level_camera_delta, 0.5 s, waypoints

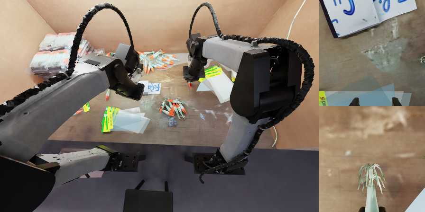R 149 517 378, -1 99 12, 100 1 0, 14. L -121 444 251, 8 97 22, 95 -1 -31, 32. Camera 568, -4 91 40, 100 4 0

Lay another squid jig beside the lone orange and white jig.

R506501503500505499486 L607504461502510500510
